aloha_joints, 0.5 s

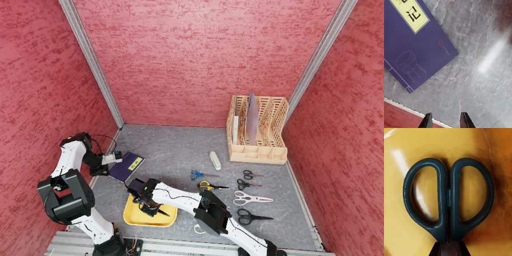R joints 71 145 129 -66 -1 1, 166 187 16, 3 12 -99, 94 -33 -1, 15. L joints 30 99 84 -75 10 89, 285 435 129, 7 -15 -99, -86 -51 1, 29. Camera -86 -17 862, 69 5 -72, 7 -100 0
[0.518, 1.729, 1.468, -1.317, 0.171, 1.559, 0.32, 1.240, 2.531, 2.247, -1.158, -0.013, 0.010, 0.17]

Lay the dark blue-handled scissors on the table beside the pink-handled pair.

[0.518, 1.729, 1.468, -1.317, 0.171, 1.559, 0.32, 1.247, 2.549, 2.425, -1.335, -0.027, 0.018, 0.00]
